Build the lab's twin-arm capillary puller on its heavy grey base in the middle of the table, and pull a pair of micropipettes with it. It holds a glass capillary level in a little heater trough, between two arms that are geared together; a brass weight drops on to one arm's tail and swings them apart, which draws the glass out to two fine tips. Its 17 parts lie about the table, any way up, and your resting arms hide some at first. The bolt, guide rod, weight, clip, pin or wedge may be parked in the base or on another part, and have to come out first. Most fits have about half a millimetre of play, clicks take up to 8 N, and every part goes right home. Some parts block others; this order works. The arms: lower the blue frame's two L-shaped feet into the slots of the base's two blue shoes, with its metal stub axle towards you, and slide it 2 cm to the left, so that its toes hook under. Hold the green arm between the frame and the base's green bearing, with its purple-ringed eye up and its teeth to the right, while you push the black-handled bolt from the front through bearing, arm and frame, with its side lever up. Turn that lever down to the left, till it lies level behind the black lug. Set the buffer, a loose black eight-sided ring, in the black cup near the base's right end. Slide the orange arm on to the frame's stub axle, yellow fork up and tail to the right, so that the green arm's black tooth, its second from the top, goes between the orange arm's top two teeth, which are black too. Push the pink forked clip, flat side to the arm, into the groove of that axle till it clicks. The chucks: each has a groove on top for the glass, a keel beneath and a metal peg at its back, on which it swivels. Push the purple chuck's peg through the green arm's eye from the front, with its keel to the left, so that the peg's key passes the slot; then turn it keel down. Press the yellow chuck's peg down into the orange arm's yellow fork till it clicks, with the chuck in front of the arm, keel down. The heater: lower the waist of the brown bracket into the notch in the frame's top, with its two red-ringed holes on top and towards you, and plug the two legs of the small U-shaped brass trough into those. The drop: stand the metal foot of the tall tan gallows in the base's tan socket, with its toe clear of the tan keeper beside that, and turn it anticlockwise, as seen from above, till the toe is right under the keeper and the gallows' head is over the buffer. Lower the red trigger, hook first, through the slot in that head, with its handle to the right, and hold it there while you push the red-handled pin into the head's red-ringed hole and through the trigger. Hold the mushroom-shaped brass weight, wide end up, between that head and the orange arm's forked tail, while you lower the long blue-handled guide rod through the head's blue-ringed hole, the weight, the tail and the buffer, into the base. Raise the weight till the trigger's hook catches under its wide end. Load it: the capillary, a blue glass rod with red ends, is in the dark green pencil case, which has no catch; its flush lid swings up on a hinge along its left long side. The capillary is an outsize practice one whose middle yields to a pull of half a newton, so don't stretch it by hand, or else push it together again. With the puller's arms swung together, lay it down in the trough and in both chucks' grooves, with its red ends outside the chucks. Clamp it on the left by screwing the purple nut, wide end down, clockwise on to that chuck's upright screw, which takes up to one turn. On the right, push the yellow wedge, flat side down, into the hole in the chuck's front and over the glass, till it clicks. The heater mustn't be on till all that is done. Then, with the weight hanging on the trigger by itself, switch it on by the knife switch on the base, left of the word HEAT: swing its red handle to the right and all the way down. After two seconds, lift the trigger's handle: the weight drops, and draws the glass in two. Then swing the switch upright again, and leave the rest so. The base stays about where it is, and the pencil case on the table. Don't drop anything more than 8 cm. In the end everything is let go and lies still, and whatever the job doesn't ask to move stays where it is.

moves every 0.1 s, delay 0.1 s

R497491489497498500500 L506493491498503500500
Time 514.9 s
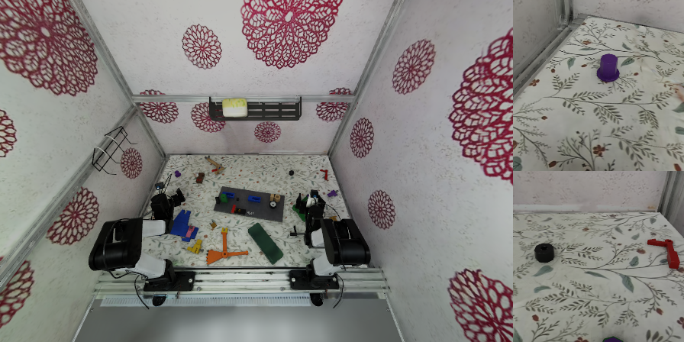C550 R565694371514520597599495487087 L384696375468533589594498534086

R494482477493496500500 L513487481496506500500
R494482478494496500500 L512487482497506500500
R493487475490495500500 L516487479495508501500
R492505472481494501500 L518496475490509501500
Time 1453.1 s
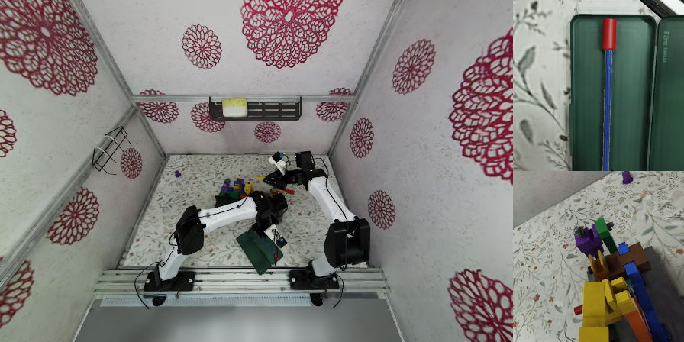C550 R506655365410539519534536587014 L513700319518597482421504439014

L497503494497501502500
L497503494497501502500
L497503493497501502500
L497503493497501502500
L497503493497501502500
L497503493497501502500
L497503493497501502500
L497503494498501502500
L497503495498501502500
L497503497
L498503497
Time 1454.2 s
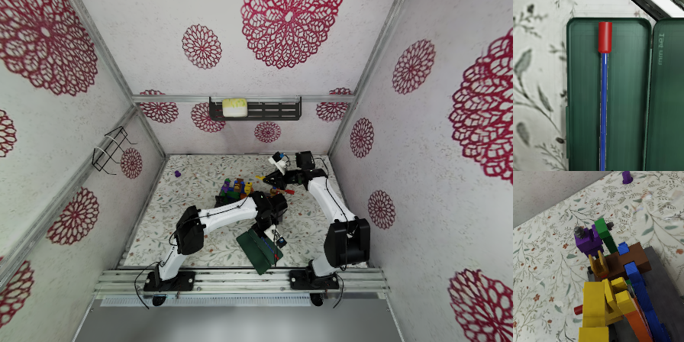C550 R506655365410539519534536587014 L513700318518596481420503439014

L498503498
L498503498
L498503498
L498503498
L498503498
L498503498
L498503498
L498503498
L498503498
L498503499
L499502499
hold
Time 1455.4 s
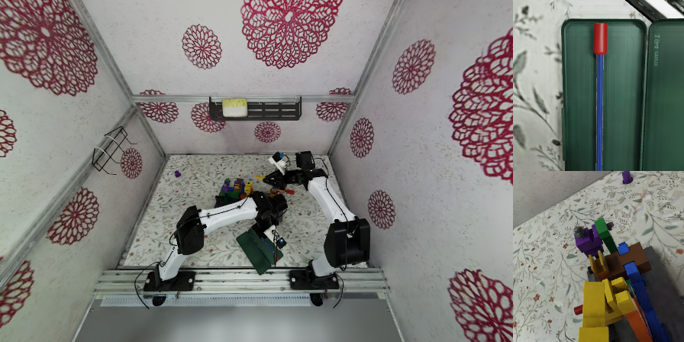C550 R506655365410539519534536587014 L512700317517596480420501440014

hold
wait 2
L501508499
L502516497
L504524496
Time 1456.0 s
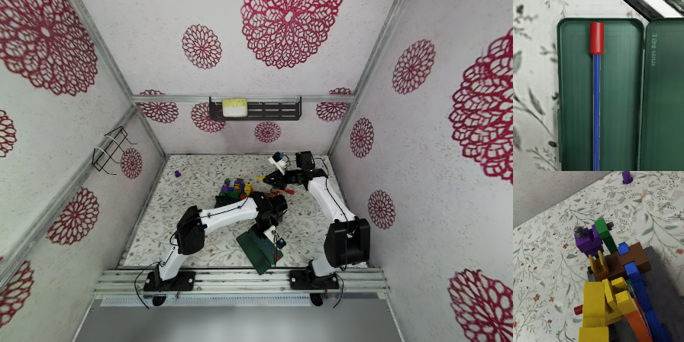C550 R506655365410539519534536587014 L511702316515597479420499440014

L507524496
L509516500501499497500
L509514501501499497500
L509512502501498496500
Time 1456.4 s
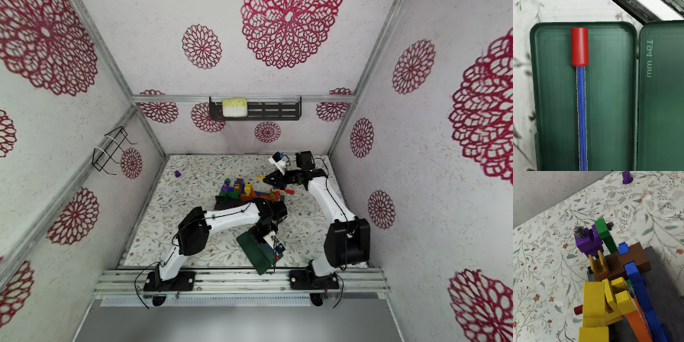C550 R506655365410539519534536587014 L511708314514597478419498442014

L508513501501498497500
L506511501500498498500
L507509502501498498500
L506508501
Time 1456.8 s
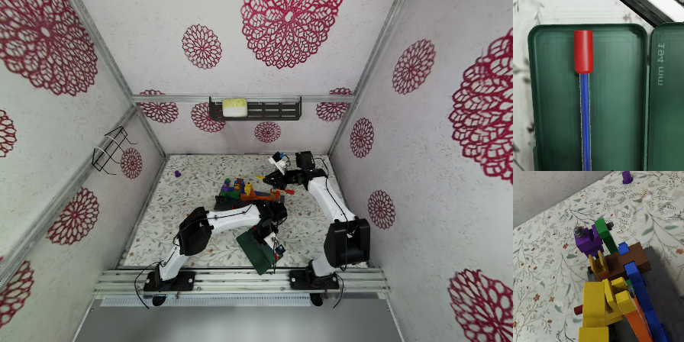C550 R506655365410539519534536587014 L512712314515596478419499442014

L505508500
L505508500
L505508501
L505508501
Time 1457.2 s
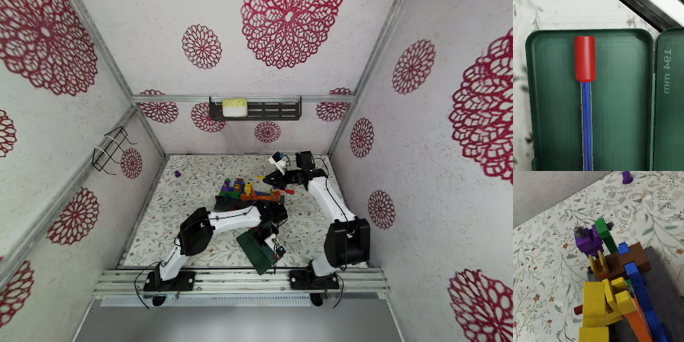C550 R506655365410539519534536587014 L513714313515596478419500442014

L504506502
L503504502
L503502502
L503501502
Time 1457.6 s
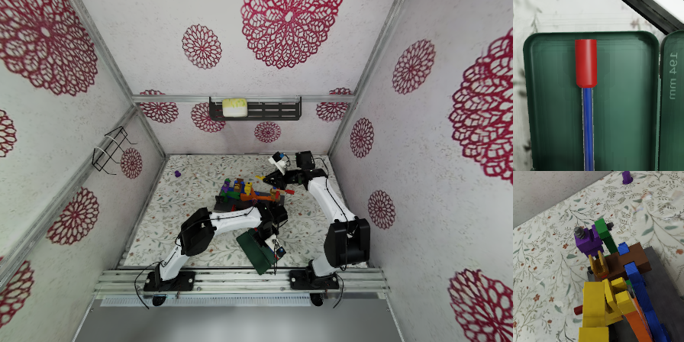C550 R506655365410539519534536587014 L513716313515596478419500442014

L503501502
L502501502
L502501502
L502501502
L502501502
L502500502
L502500502
L502499502
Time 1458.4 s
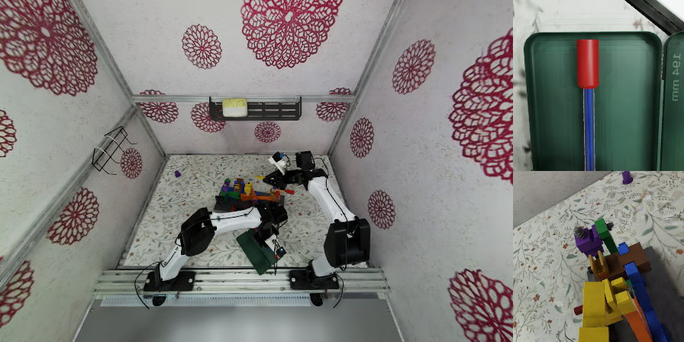C550 R506655365410539519534536587014 L514716313516596478419500441014

L502499502
L501499502
L501499502
L501499502
L501499502
L501499502
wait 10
L501500500
L501501500
L501502500
L501503500
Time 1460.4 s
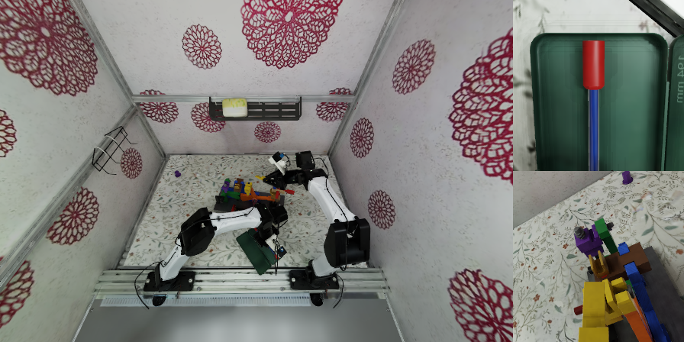C550 R506655365410539519534536587014 L514716314517596479420501440014

L501504500
L500506499
L500507499
L499508499
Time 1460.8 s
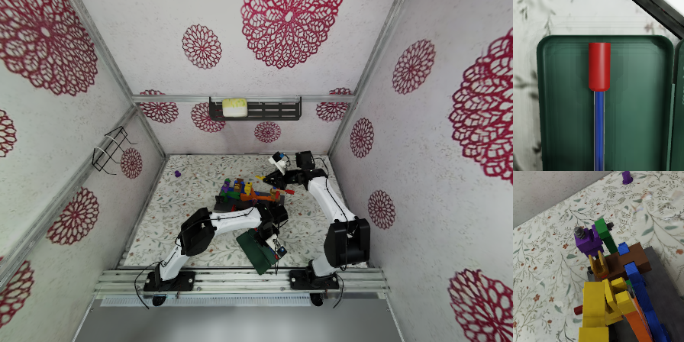C550 R506655365410539519534536587014 L515716314518596479420502440014

L498508499
L498508499
L497509498
L498509498
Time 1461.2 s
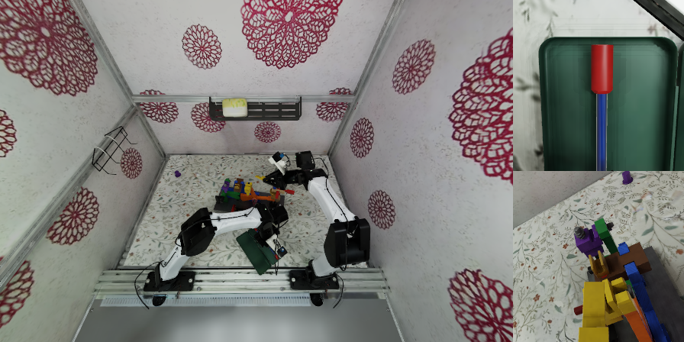C550 R506655365410539519534536587014 L515716314518596479420502440014

L498509498
L498509498
L498509499
L497509499
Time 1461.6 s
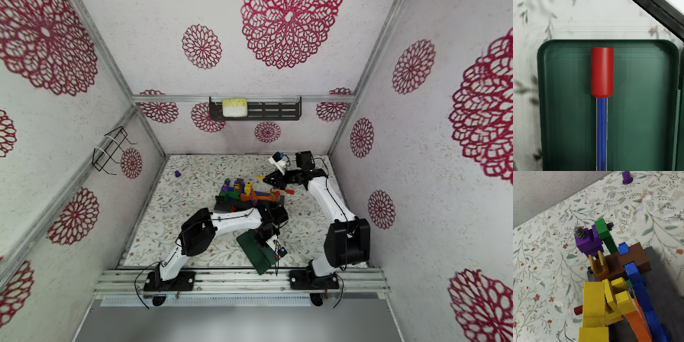C550 R506655365410539519534536587014 L515717314518596479420502440014

L497509499
L497509499
L497508499
L497508499
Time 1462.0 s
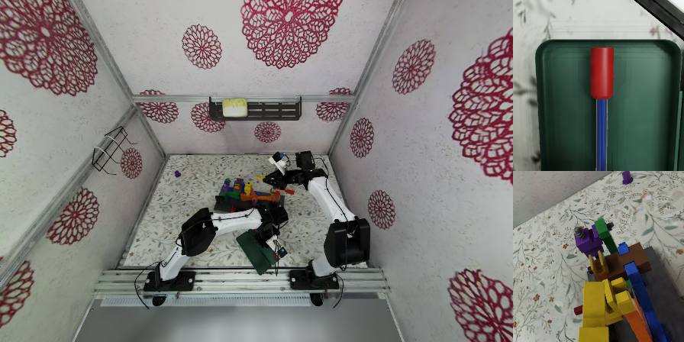C550 R506655365410539519534536587014 L515718314518596479420502440014

L497507499
L497507499
L497507499
L497507499
L497507499
L497506499
L498504499
hold
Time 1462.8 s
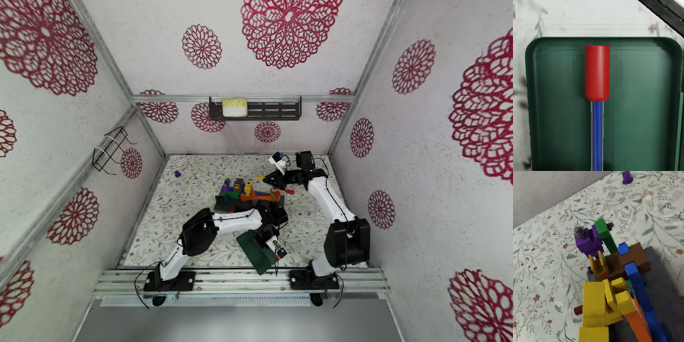C550 R506655365410539519534536587014 L515719313517596479420501440014

hold
hold
L500500500500500500487
L500500500500500500487
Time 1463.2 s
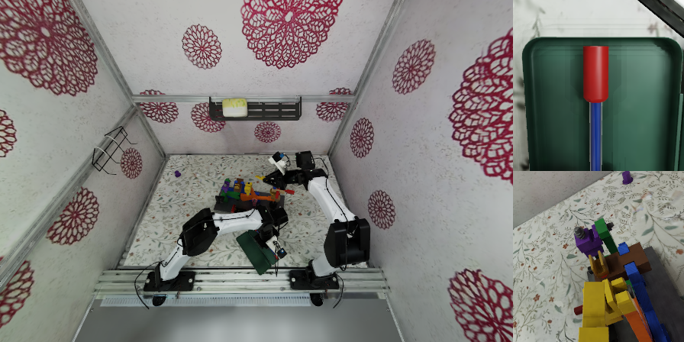C550 R506655365410539519534536587014 L515720313517596479420501440005

hold
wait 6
R502492502496501502490
R503483503491503503490 L499500500
R505480505484504505490
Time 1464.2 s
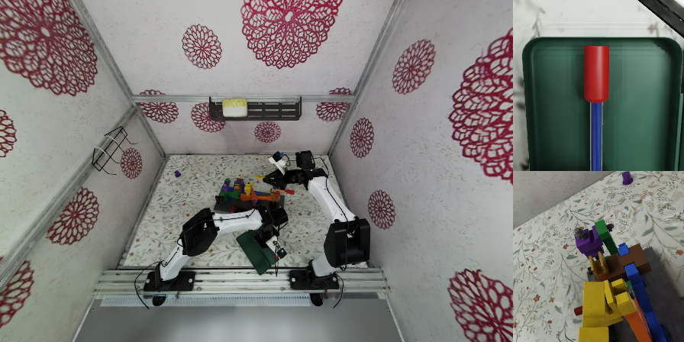C550 R506654365410539519534536587014 L515720313517596479420501440005

R505483504477505507490
R506495502471506508490
R507503501468507509490
R506511501469507509490
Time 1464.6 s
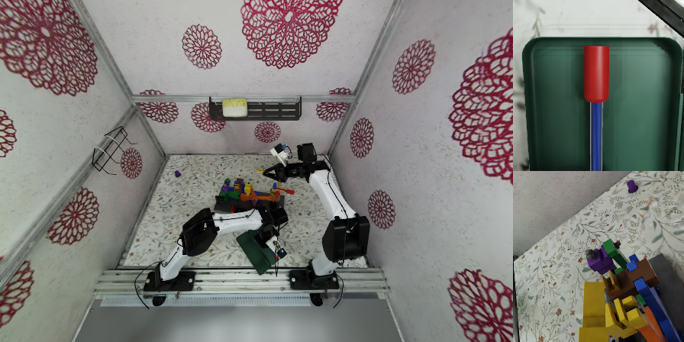C550 R506647367408536517534551579014 L515720313517596479420501440005

R506514502471507509490
R505517503476505507490
R505521503480504506490
R504519503486503504490 L497488503
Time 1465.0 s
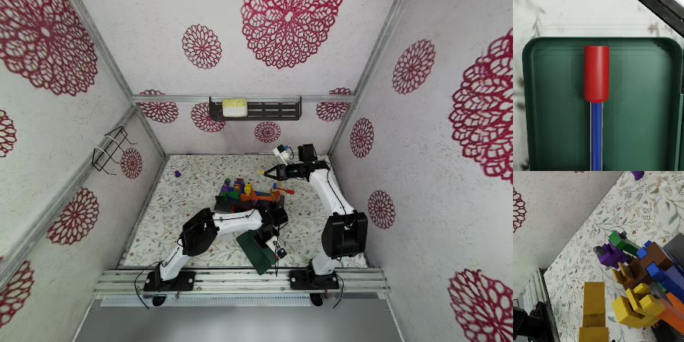C550 R507649368407533513534572560014 L515720313517596479420501440005

R504514501491502503490 L495477506
R504508501495501502490 L493465508
R504506501497501502490 L493455509
R504507501497501501490 L492445515502499496496
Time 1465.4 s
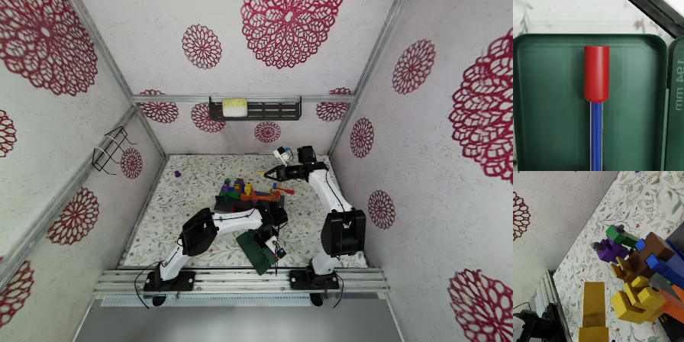C550 R507651368406533512534576556014 L513718313514597478420498440005

R504507501 L489440516504497495496
R504508501 L483438518506495493496
R504508501 L481438520509493492496
R504508501 L479441521510492491496
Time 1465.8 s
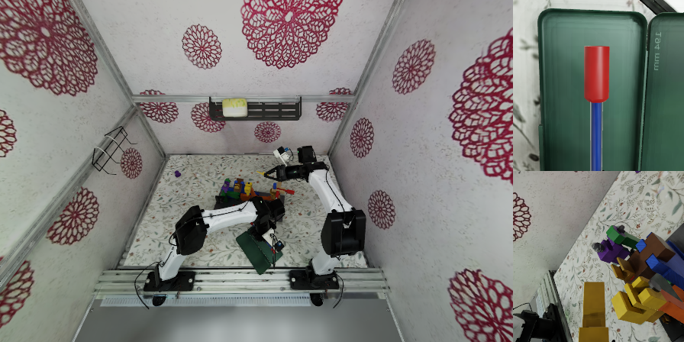C550 R507651369406532512534576555014 L510706317517597481422501437005

R504508501 L476447523510491492496
R504508501 L476451524509489493496
R504507501 L477452526510489493496
R502505501 L483461520508491495496
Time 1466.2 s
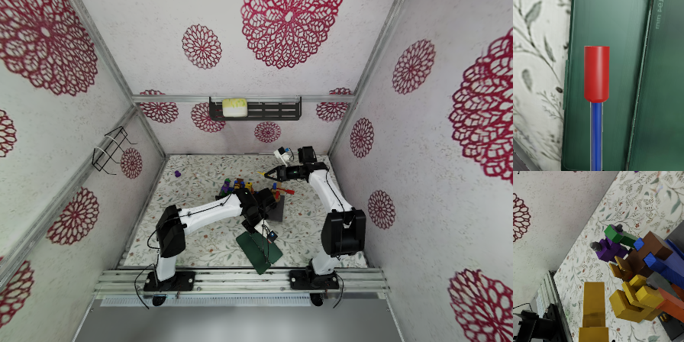C550 R508652369406532513534577554014 L503692324525596491428512432005

R501502500 L483460521508491494496
L483459523509490494496
L480454528510489493496
L484457524509490493496
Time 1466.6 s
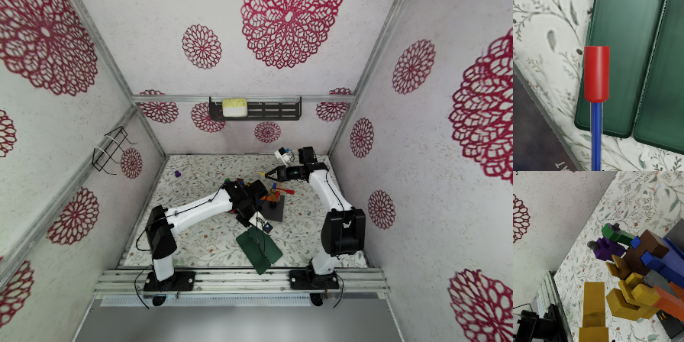C550 R508653369406532513534577554014 L498685330528596499435519426005

L485455526510490492496
L487452528511490491496
L485448533513488490496
L488452528512490491496
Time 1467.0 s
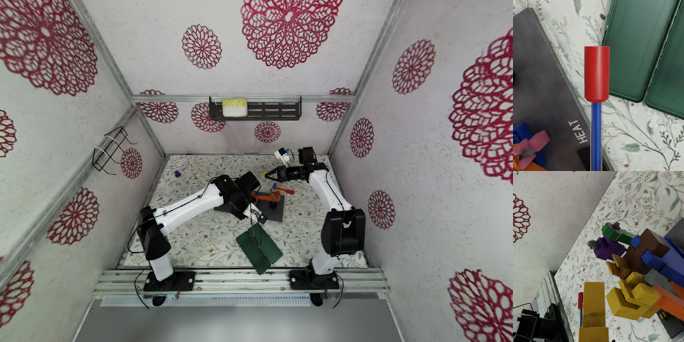C550 R508653369406532512534578553014 L492677338531595509444526421005

L489452529512490491496
L490452532512489491496
L487449537513487490496
L488456531512489492496
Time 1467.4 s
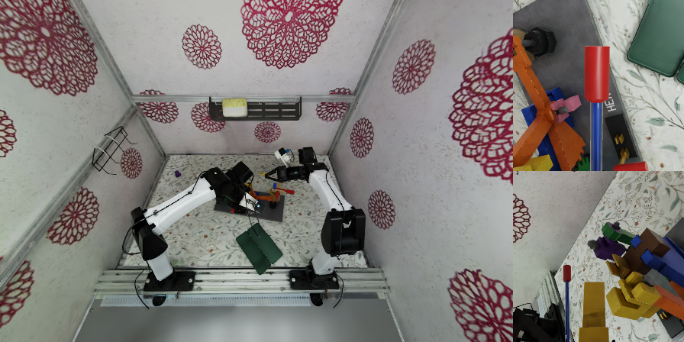C550 R508653369406532512534578553014 L489669345534592519452534419005

L489458531512489492496
L491456534513488492496
L490452541515486490496
L492459534513489491496
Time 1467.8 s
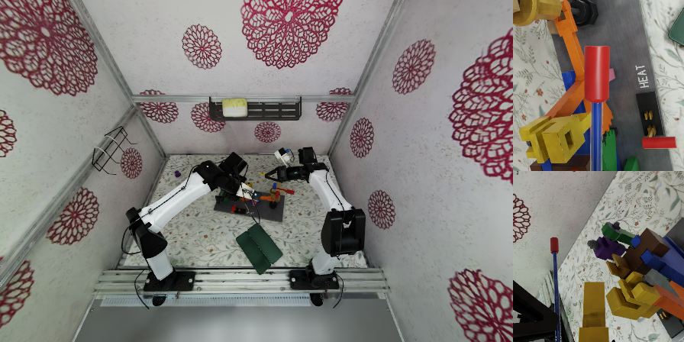C550 R508653369406532512534578553014 L485659356536588532464545418005

L493467536512488492496
L496467540513487492496
L498467539513488492496
L499482533511490492496
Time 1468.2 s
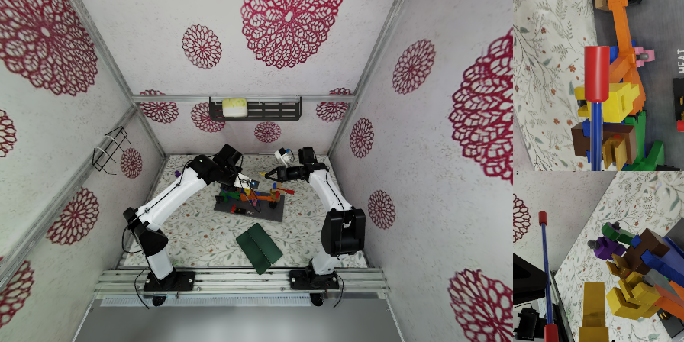C550 R508653369406532512534578553014 L483655363535584541473551418005

L499498523509493494496
L500509516507496495496
L500504512508497495496
L501489512510497492496
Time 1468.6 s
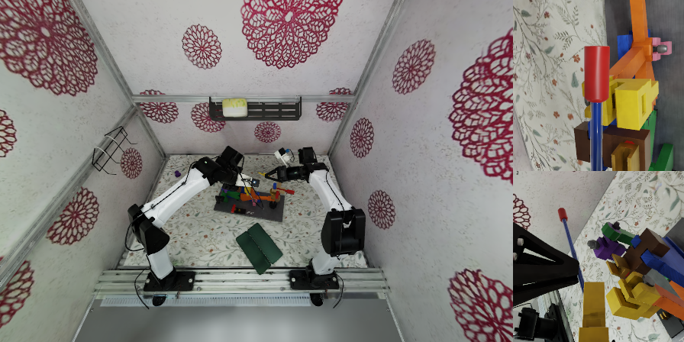C550 R508653369406532512534578553014 L482664368531585543476550417005

L502477512511498491496
L502475512511498491496
L502477511510498492496
L500480509509498493496
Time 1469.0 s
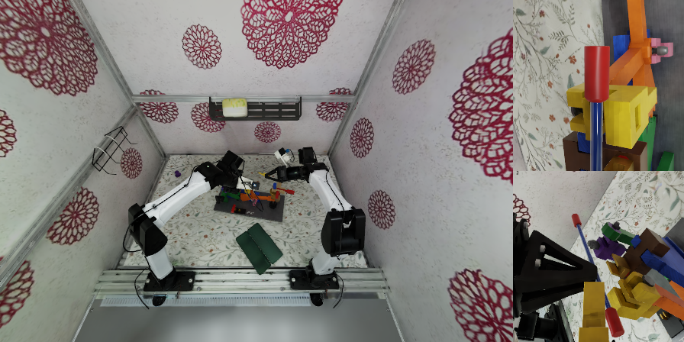C550 R508653369406532512534578553014 L482668368533583545477553418005

L500481509508498493496
L500480509508498493496
L500479509509498493496
L500478508508498493496
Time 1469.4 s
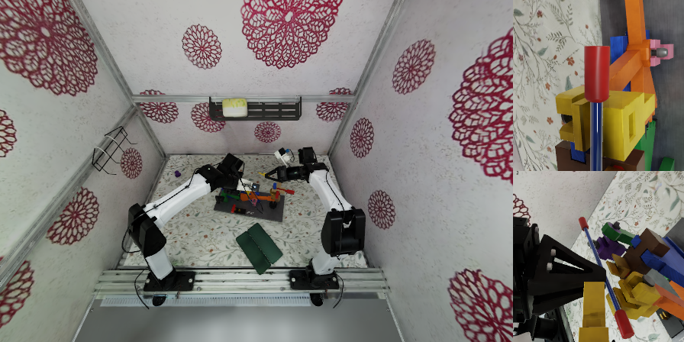C550 R508653369406532512534578553014 L482670369533583545478553418005

L499478508507498494496
L499478508506498495496
L499478508506498495496
L499477508506498495496
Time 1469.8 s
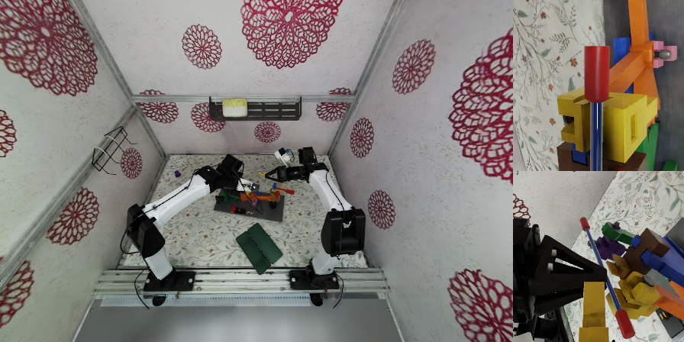C550 R508653369406532512534578553014 L483670369534582546478555419005

L499477507506498495496
L499478507506498495496
L499478507506498495496
L499478507506498495496
L499478507506498495496
L499477508506498495496
L499478507506498495496
L500481505505499496496
L501484504505499497496
L501486504504499497496
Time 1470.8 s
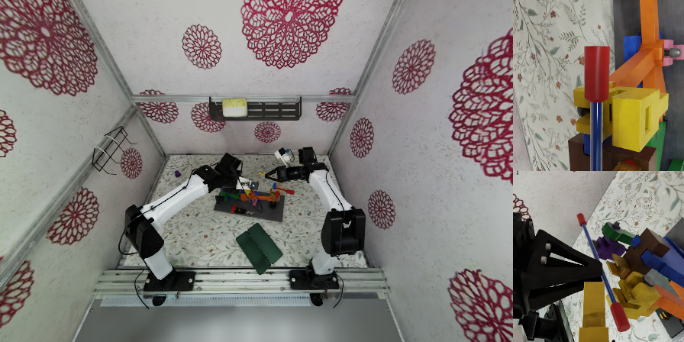C550 R508653369406532512534578553014 L482668370535580548480557420005

L501487503504499497496
L501487503503499497496
L501487502503499497496
L501488502503500498496
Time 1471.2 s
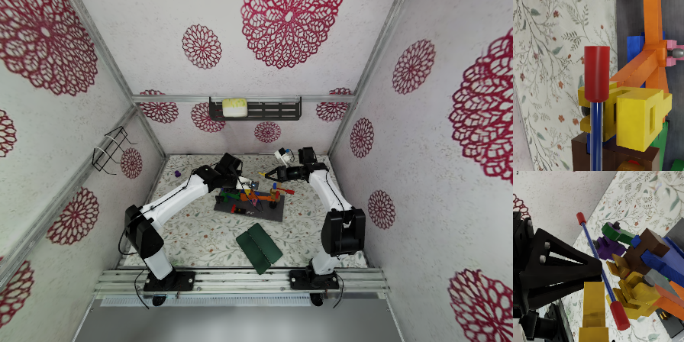C550 R508653369406532512534578553014 L482668370535580549481557420005

L501488502503500498496
L501488502503500498496
L501488502503500498496
L501488502503500498496
L501488502503500498496
L501488502503500498496
L501489502503500498496
L501491502503500498496
L501494502
L501496502
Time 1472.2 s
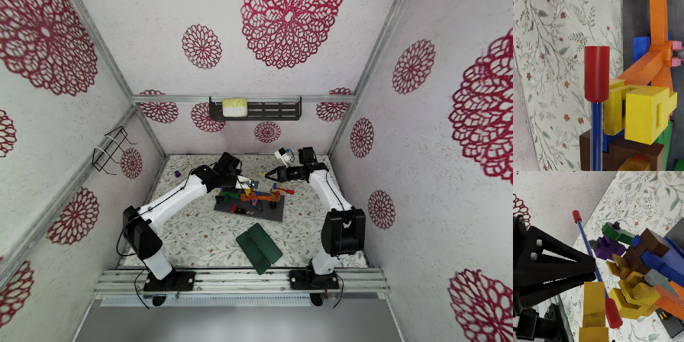C550 R508653369406532512534578553014 L482665370536578551482559421005

L501499502
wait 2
L501503501
L502507501
L502508500500500499496
L501510499
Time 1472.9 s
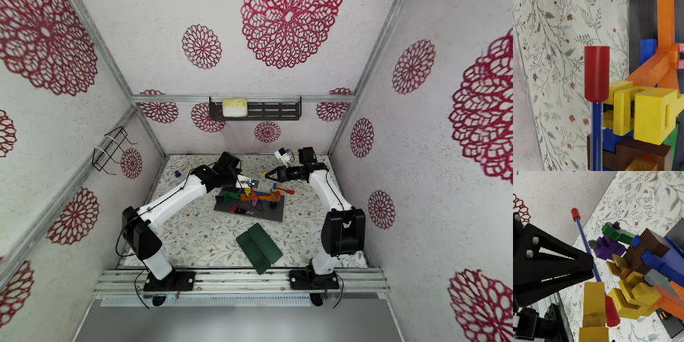C550 R508653369406532512534578553014 L483664371537577552483561422005

L500510498
L500509498
L500509498
L500509498
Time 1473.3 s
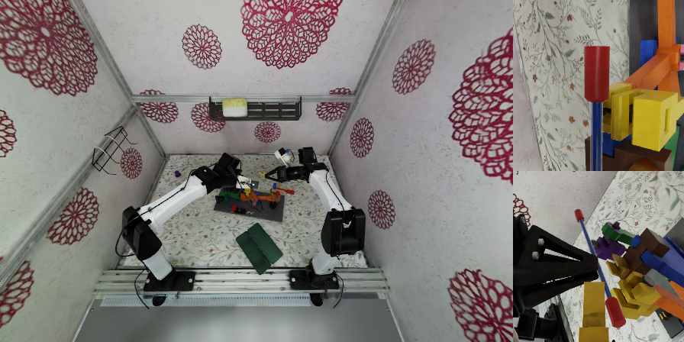C550 R508653369406532512534578553014 L483666371537577552483561423005

L500509498
L500509497
L500509497498499500496
L500509497
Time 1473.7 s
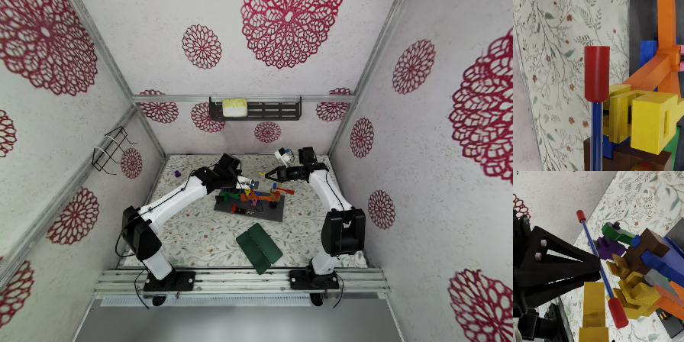C550 R508653369406532512534578553014 L483667371537577552483561423005

L500509497
L500510497
L500510497
L500509497
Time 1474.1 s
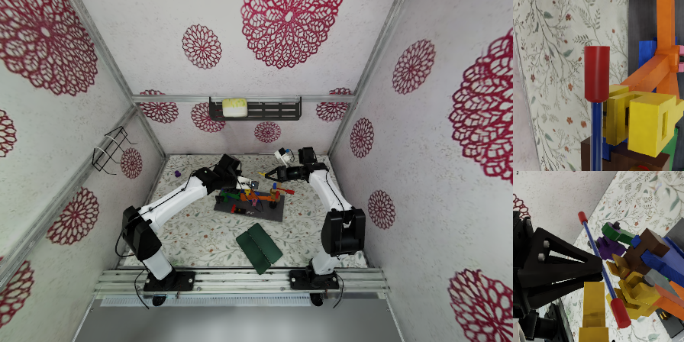C550 R508653369406532512534578553014 L483667371537577552484561422005

L501508497
L501508497
L500507497
L500508496
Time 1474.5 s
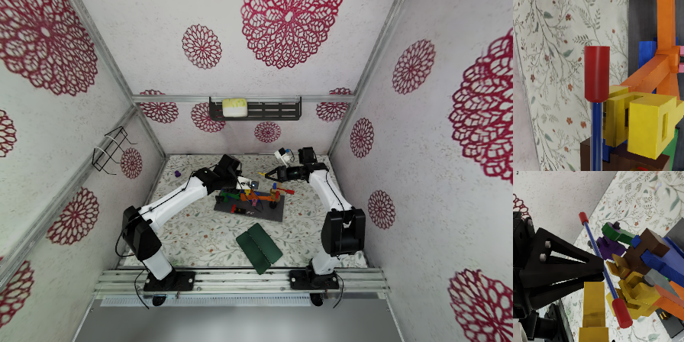C550 R508653369406532512534578553014 L483667371537576552484561422005

L500508496
L500508496
L500507497
L500507496
L500506497
L501505497
L501505497
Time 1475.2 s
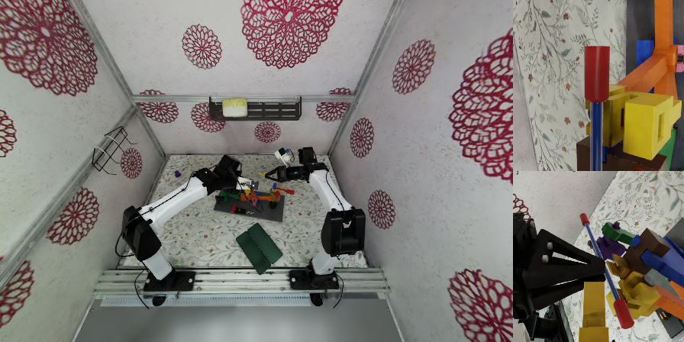C550 R508653369406532512534578553014 L483668371537577552484561422005

L501505497
L501505498
L501505497
L501505497
L501505498
L500505498
L500505498
L501505497
L501505497
L501505497
L501505497
L501505497
L500504498
L500502499
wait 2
